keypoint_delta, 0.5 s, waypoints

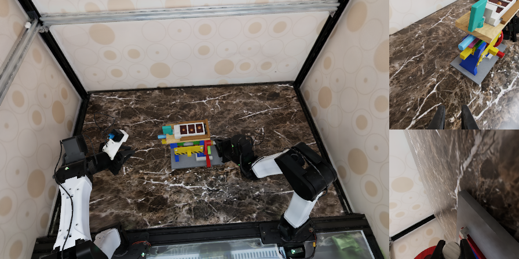R 99 879 496, -49 50 71, 5 83 -55, 15. L -233 726 376, 59 53 61, 72 0 -69, 19. Camera 927, 0 84 54, 100 0 0

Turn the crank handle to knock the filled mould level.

R504520480501516492504506495 L500500500497500503503500497
